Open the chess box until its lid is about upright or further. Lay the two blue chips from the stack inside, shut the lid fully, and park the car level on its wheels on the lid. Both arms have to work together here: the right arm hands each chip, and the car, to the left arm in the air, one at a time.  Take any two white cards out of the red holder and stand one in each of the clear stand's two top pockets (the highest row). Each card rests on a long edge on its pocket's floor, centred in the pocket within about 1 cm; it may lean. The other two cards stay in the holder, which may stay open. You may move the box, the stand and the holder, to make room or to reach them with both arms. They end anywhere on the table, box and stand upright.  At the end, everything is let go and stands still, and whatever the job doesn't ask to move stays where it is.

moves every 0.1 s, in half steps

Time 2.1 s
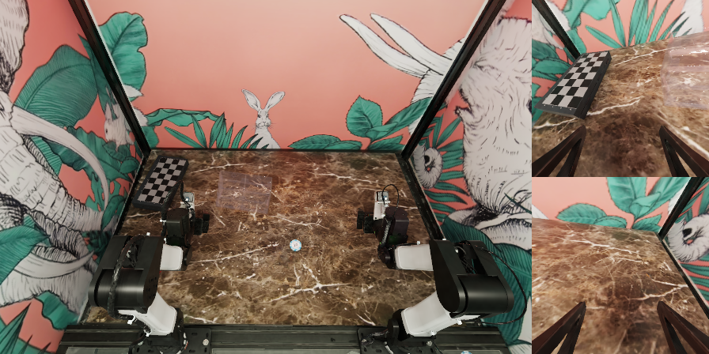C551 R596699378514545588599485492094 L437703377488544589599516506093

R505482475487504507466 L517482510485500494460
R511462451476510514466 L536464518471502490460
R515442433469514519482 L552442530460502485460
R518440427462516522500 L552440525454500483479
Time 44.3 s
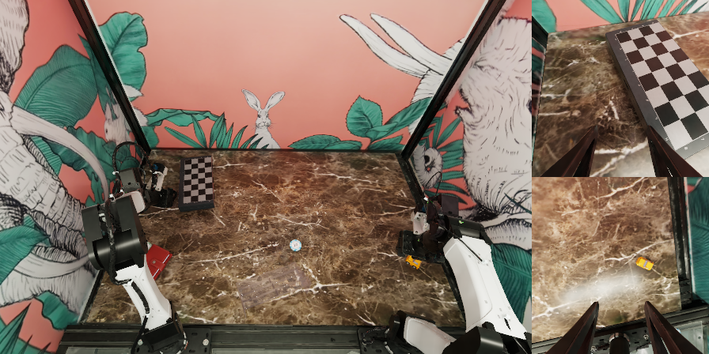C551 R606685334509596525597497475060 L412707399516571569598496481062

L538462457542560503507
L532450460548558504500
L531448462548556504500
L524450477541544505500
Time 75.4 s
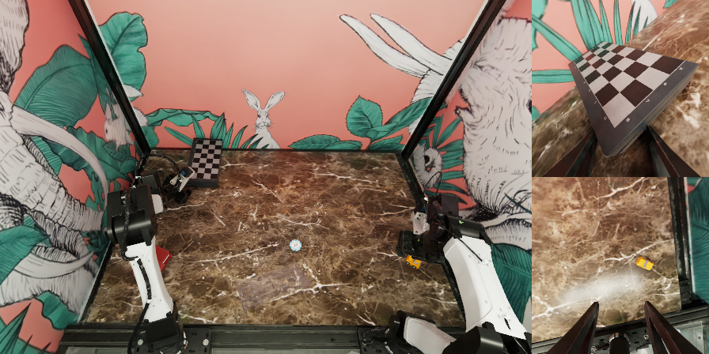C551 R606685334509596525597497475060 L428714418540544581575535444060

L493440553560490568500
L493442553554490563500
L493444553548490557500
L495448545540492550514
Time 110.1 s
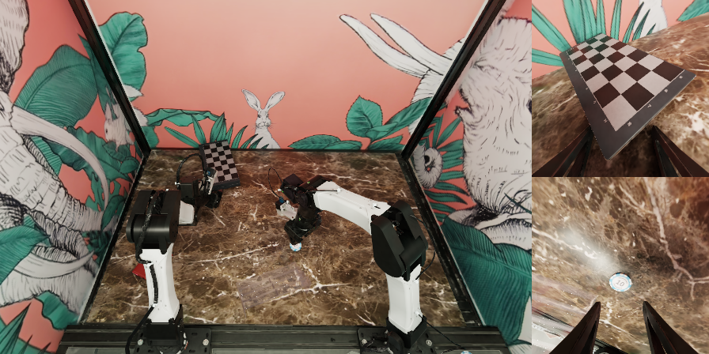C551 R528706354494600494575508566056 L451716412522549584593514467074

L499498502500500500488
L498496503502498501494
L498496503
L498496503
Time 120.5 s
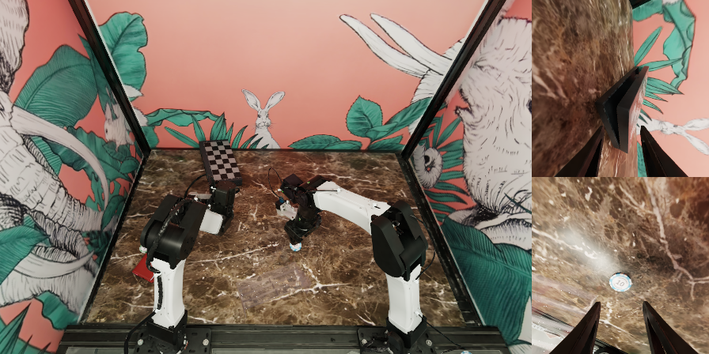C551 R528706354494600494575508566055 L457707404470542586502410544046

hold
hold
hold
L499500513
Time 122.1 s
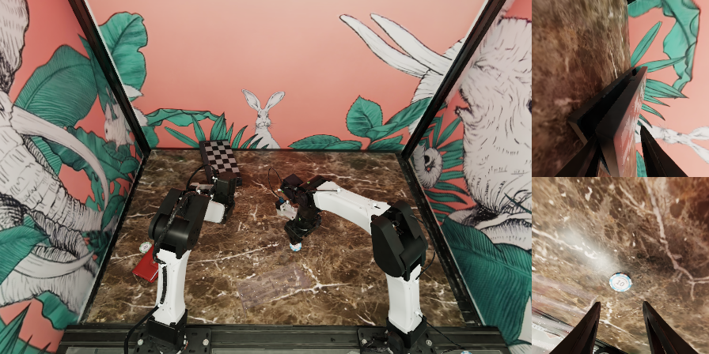C551 R528706354494600494575508566055 L456707415468541586503410544046

L493502512
L495500509
L496498507
L496498507
L496498507
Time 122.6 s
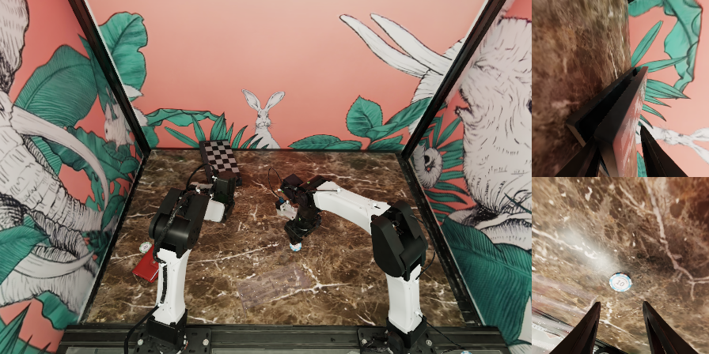C551 R528706354494600494575508566055 L456707416468541585503411544046

L496498507
L496498507
L498498503
L501496503
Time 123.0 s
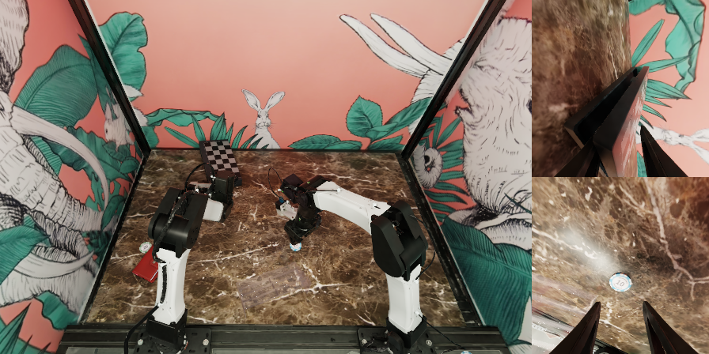C551 R528706354494600494575508566055 L455708416469542585503411545046

L501496503
L501496503
L501496503
L501496503
L501496503
L501496503
L502496501
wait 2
L500484500498508512500
L500472500493514528500
L506460501489520540500
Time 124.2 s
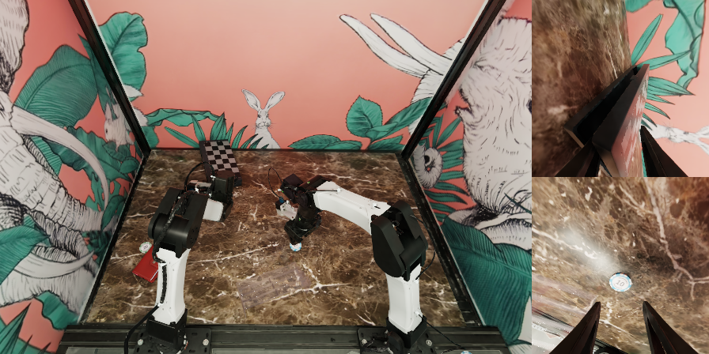C551 R528706354494600494575508566055 L455708416470543585512413548046

L511446501488522546500
L516432504489522549500
L524420507489522551500
L532414509491522552500
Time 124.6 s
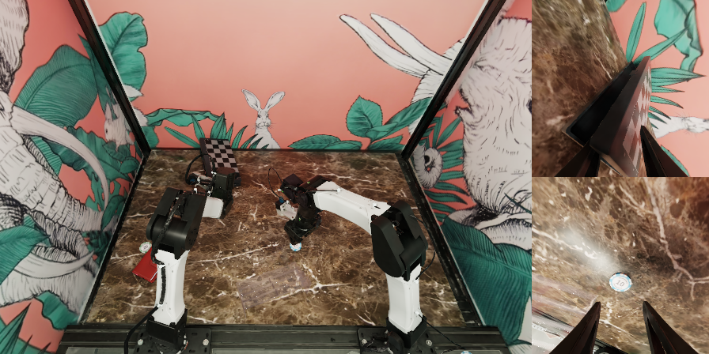C551 R528706354494600494575508566055 L456706417470544584533422553046

L536414509491522552500
L540420507491522552500
L538426506490522554500
L537434503488522553500
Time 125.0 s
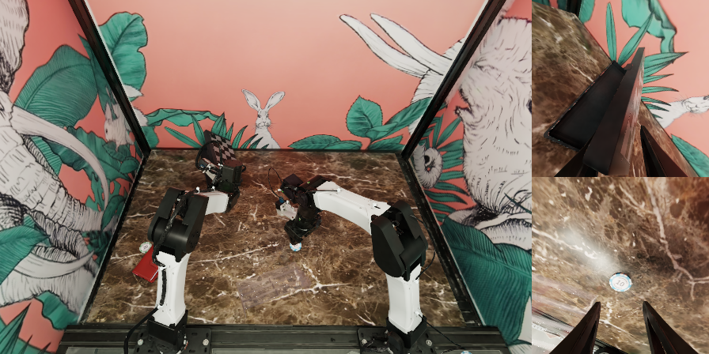C551 R528706354494600494575508566055 L463698420470542586560439551046

L537438503487520555500
L540444502487520555500
L542448503487520555500
L543460501485518556500
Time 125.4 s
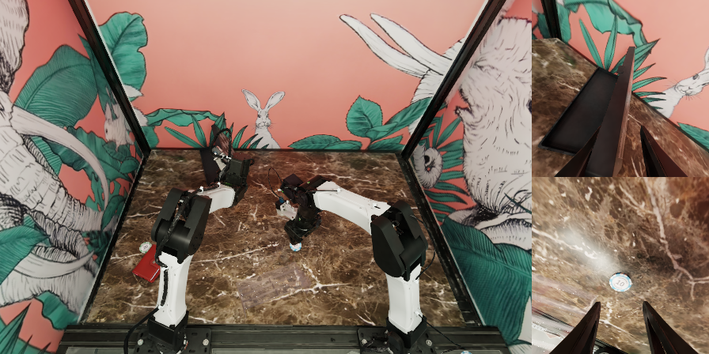C551 R528706354494600494575508566055 L470690422471539588579458545046

L543474501482518556500
L543492501481518558500
L541510500477516556500
L528524495479510545500
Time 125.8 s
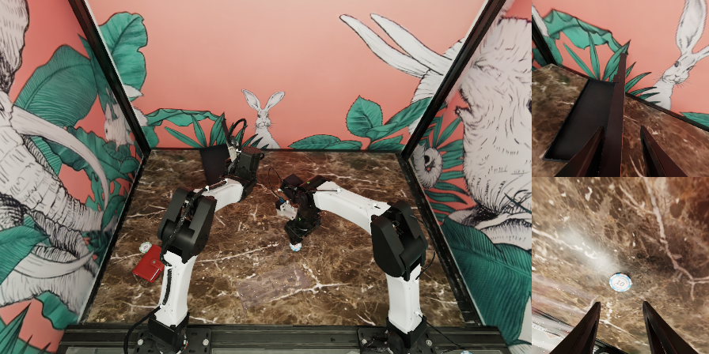C551 R528706354494600494575508566055 L478685425472536589591481537046

L523524492482508540500
L518518492484508537500
L516512493488506530500
L516512493489504528500
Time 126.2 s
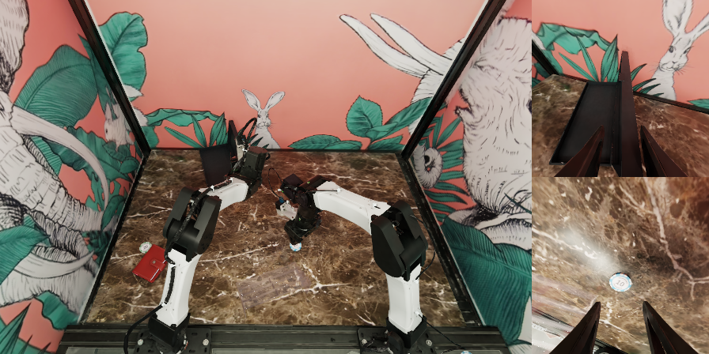C551 R528706354494600494575508566055 L481686426471537588594495533046

L516514493491504525500
L516516493490502522500
L517516491490504522500
L517514491490504522500
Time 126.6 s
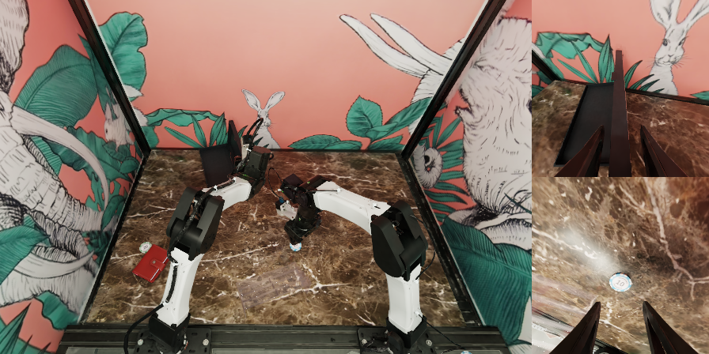C551 R528706354494600494575508566055 L483687426471537588596505529046

L515512490493502521500
L510512490494500515500
L506512490496498511500
L503510490496498507500
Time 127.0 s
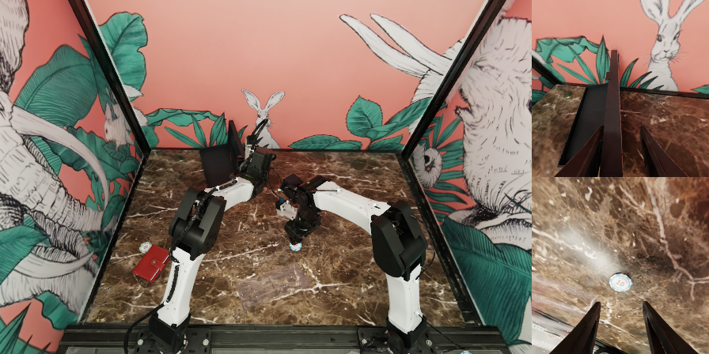C551 R528706354494600494575508566055 L485687426471537588596512526046

L500510491497496505500
L500510491497496505500
L500510491497496505500
L502508492497496505500
L502508492
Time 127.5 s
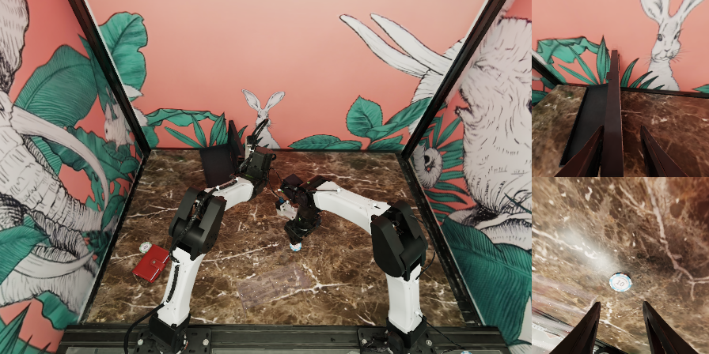C551 R528706354494600494575508566055 L485687426470537588596513527046

L502508492
L501510489
L503510490
L502510492
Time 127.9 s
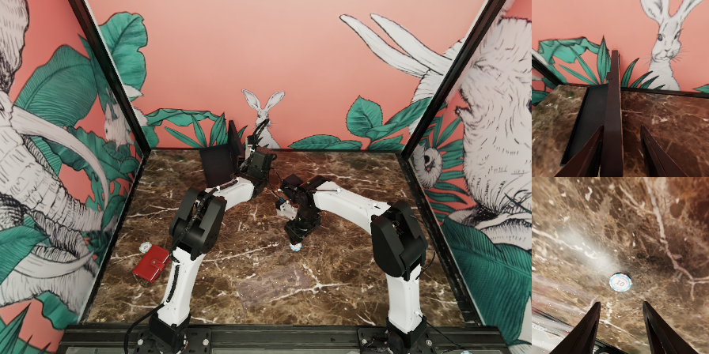C551 R528706354494600494575508566055 L485687426470537588595514527046

L502510492
L501508494
L501506494
L501506494
L501506494
L501506494
L501506494
L501506494
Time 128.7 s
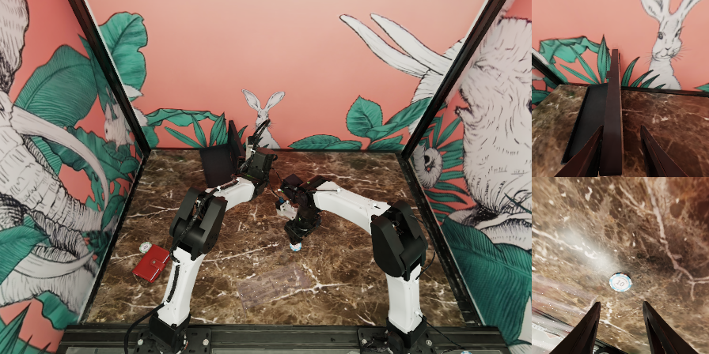C551 R528706354494600494575508566055 L485687425469537588595515527046

L500506496
L499506497
L498506499
L498506499
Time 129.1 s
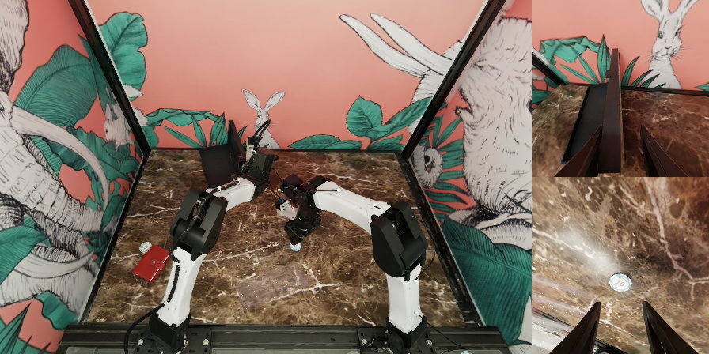C551 R528706354494600494575508566055 L485688425469537587595515528046

L499504497
hold
hold
hold
R499514497500500500495 L494500485499500497512
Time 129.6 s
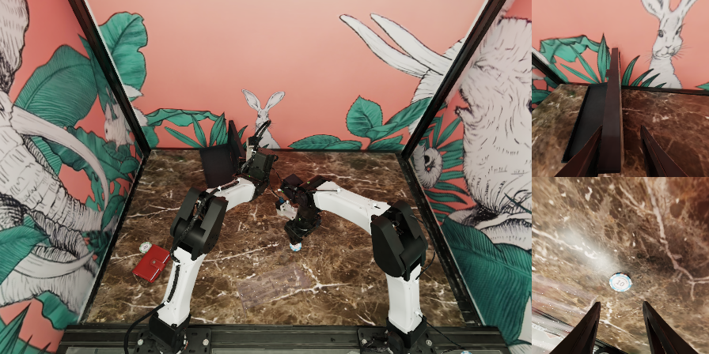C551 R528706354494600494575508566055 L485688425468537587595516528046

R497530494500500500495 L489500471499500497512
R496544491 L497496443501500498507
R494552490 L513472425505500496500
R493540496 L519440446512500491500
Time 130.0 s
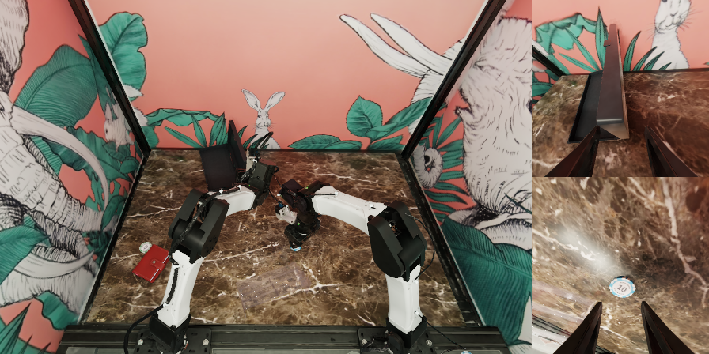C551 R527710353495600494574508566051 L484696417467543584594522525057

R496532500 L520422452518500485500
R496524502 L511430449517500482500
R498522499 L503448446514506471500
R499526497 L503454458516512459500
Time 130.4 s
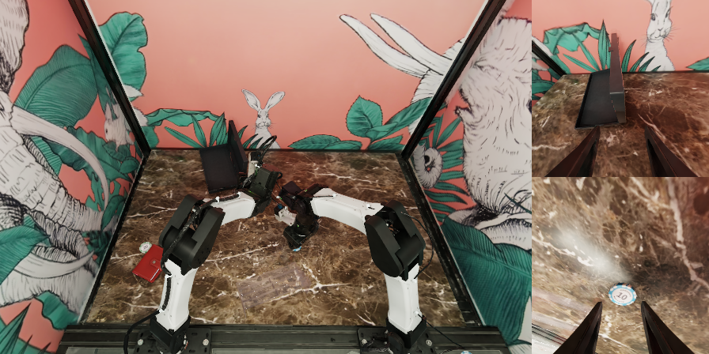C551 R527713353494600495574508567051 L487690408471541586595518524057

R502528497 L513450468520518449500
R502528497 L521448475521524443500
R502526497 L526446478521526438500
R502524497 L522444481519526437500
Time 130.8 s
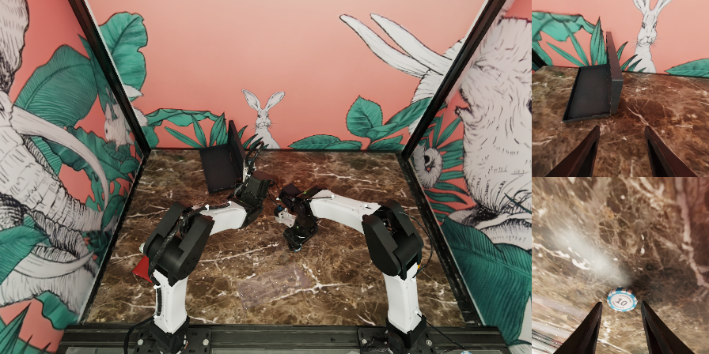C551 R527715353494600495574508566051 L489689401489542590599494515057

R500520496 L520442481519528437500
R502518497 L521442480519528437500
R503514495 L524442477522530437500
R503514495 L526440474522530437500
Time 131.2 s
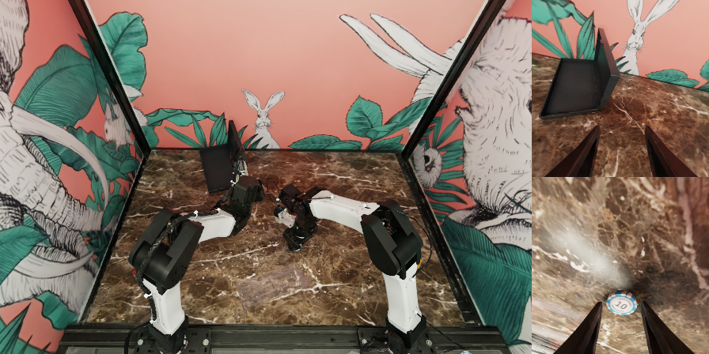C551 R527716353493600495574508566051 L489688397509539592595470504057

R504514493 L527440472522530437500
R503512495 L525434473522530437500
R504512493 L524432474515530437500
R503512495 L522432473507532439500
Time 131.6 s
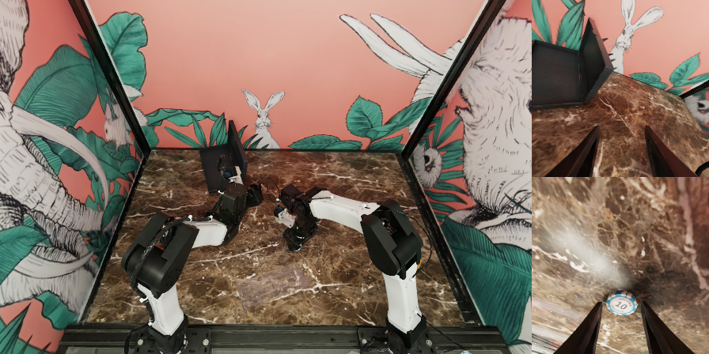C551 R527716353493600495574508566051 L491687393527533591584447494057

R503512495 L521434471498532442500
R503512495 L521440466495534444500
R503512495 L522452462489534446500
R503512495 L520462461486536448500
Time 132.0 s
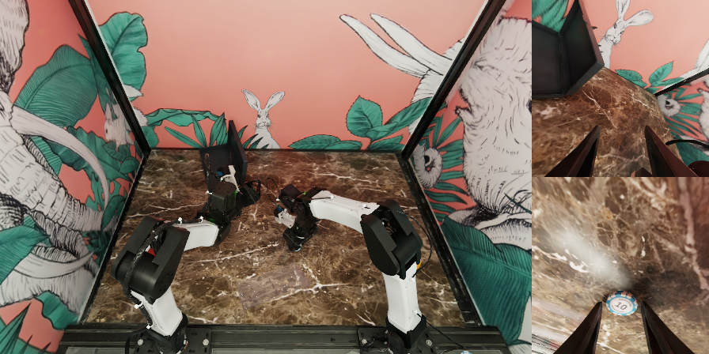C551 R527716353494600495574508566051 L492684390544530585568428490057

R503510495 L521464459486536448500
R503508495 L520460456486536448500
R503508495 L521458455486536448500
R503508495 L519454454487536446500
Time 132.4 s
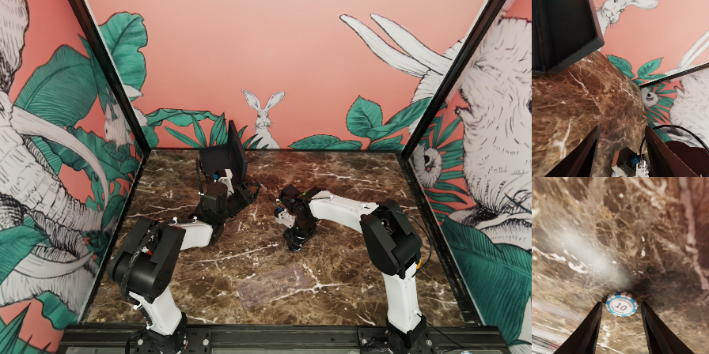C551 R527716353494600495575508566051 L493685387558529576552415493057

R503508495 L518452455488536447500
R503508495 L517454454488536447500
R503508495 L517460454487538449500
R503508495 L518468453485538450500
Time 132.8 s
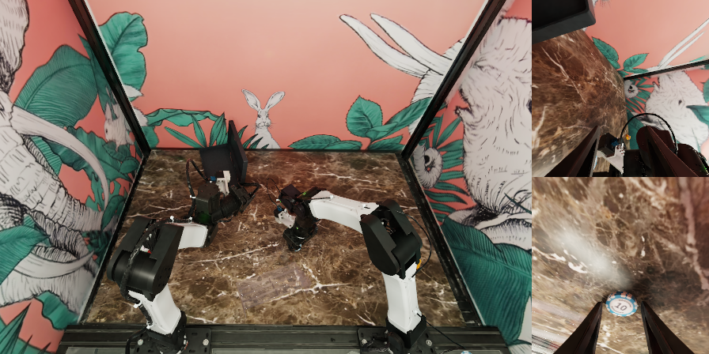C551 R527716353494600495575508566051 L494681383575518564527404497057

R503508495 L515476453484536454500
R503508495 L514474455487534458500
R503508495 L509470459491530463500
R503508495 L508470461492528466500
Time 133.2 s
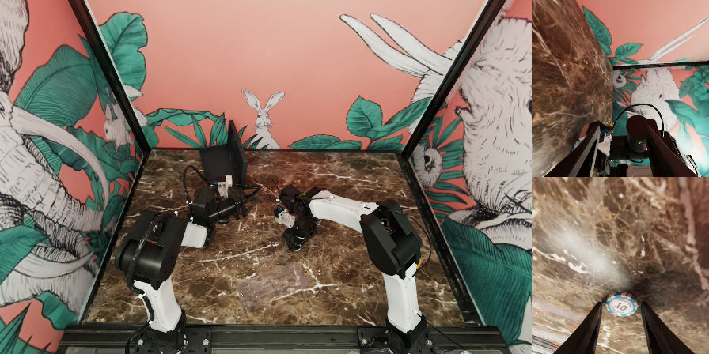C551 R527716353494600495575508566051 L496681379584509553508400505057

R503508495 L504470461494526467500
R504508493 L504474461493526468500
R504508493 L501476466498520476500
R504508493 L500476472502516485500
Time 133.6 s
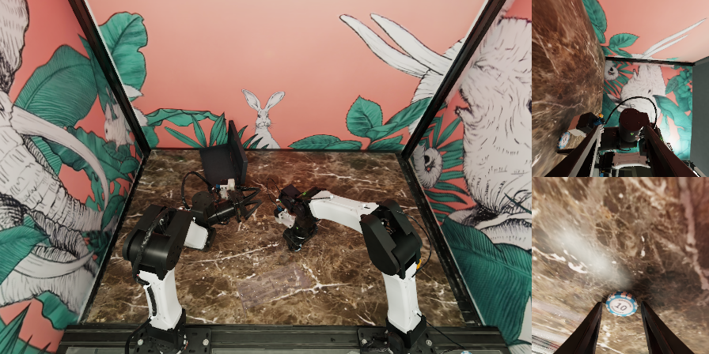C551 R527716353494600495575508566051 L497681377589502546496401511057

R504508493 L497476477505510491500
R504508493 L496480482506508494500
R504508493 L495486484506506497500
R504508493 L495488484506506497500
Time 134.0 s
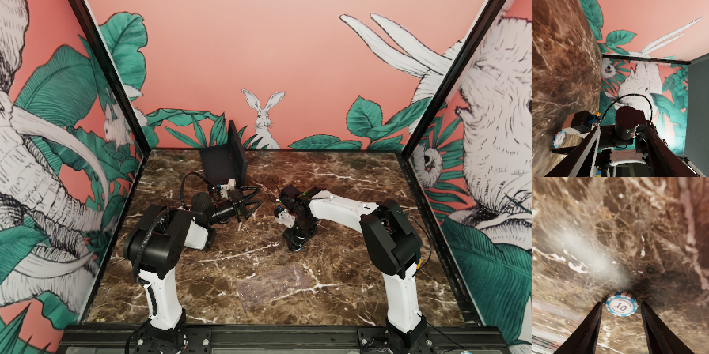C551 R527716353494600495575508566051 L497679376589499545493401511057

R504508493 L494490485505506498500
R504508493 L494490485505506498500
R504508493 L494492485505506498500
R504508493 L494492485505506498500
R504508493 L494492485504506498500
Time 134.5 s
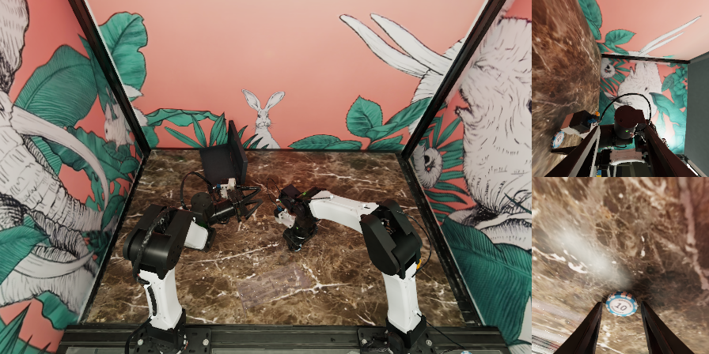C551 R527716353494600495575508566051 L497679376590498544493401510057

R504508493 L494494485503506499500
R504508493 L493494487503506499500
R504508493 L494494485504506500500
R504508493 L493494487504504500500
R504508493 L493494487503504499500
R504508493 L493494487503504499500
R504508493 L493494487504504500500
R504508493 L493494487504504500500
R504508493497500498495 L493494487504504500500
R504508493497500498495 L493494487504504500500
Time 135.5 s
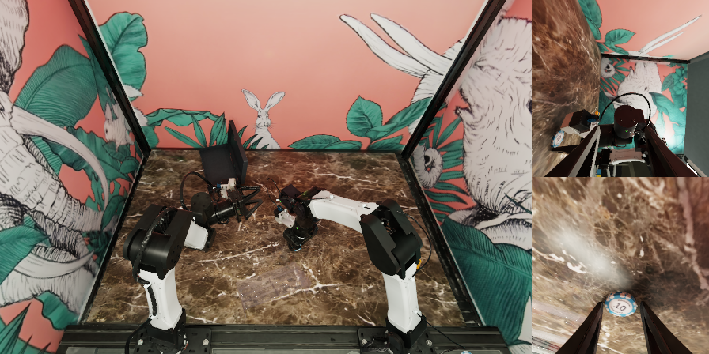C551 R527717353494600495575507566048 L497679376590498544493401511057

R502508492496500500494 L493494487504504500500
R499506493496500500494 L495492488504504500500
R498506492495500502494 L499488490505504498500
R498506492495500502494 L501486494505504498500
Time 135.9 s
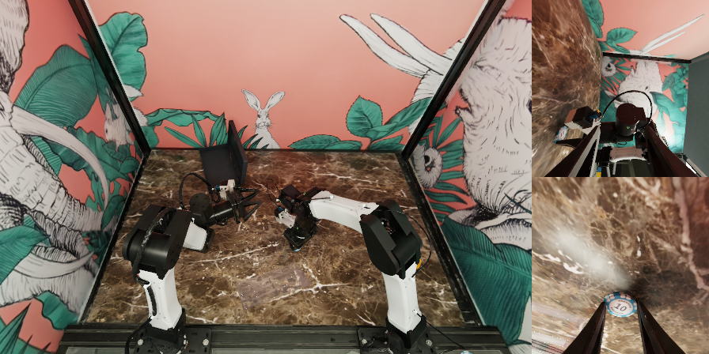C551 R527717354495600496575506566040 L497680375590499543493401511057

R496506491495500502494 L501486494505502498500
R497506489495500502494 L500488496
R496506491494500503495 L499488497
R496506491494500503495 L499488497
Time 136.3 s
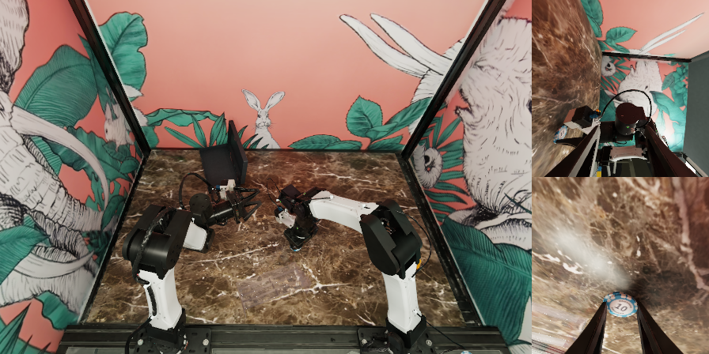C551 R527717354495600496575506566039 L497680375590499543493401511057

R496506491495500502507 L500488496
R497506489495500502500 L500488496
R496506491494500503500 L500488496
R497506489494500503500 L499488497
R497506489495500502500 L499488497
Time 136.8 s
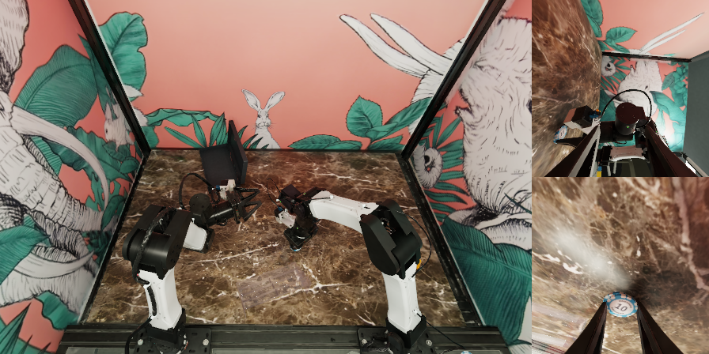C551 R527717354495600496575506566039 L497680375590498543493401511057

R496506491494500503500 L499488497
R496506491494500503500 L499490497
R497506489495500502500 L499490497
R496506491495500502500 L499490497
R496506491495500502500 L501490498
